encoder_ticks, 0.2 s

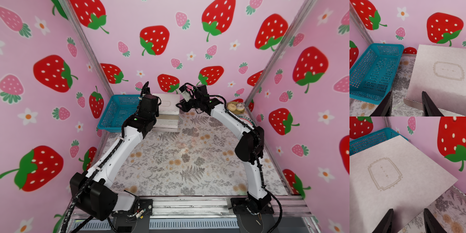R joints 29 129 124 -28 -21 -9, 523 52 232, 52 69 -51, 78 -62 -6, 43. L joints -22 84 79 -26 -32 -10, 430 234 308, 87 23 -43, 20 -97 -12, 42. Camera -51 89 798, 64 -1 -77, -1 -100 0
2383,3520,3461,1734,1814,1941,43,1801,3003,2951,1757,1682,1938,42

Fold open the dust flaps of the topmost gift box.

2380,3494,3456,1778,1802,1946,43,1799,3015,2973,1765,1695,1951,42
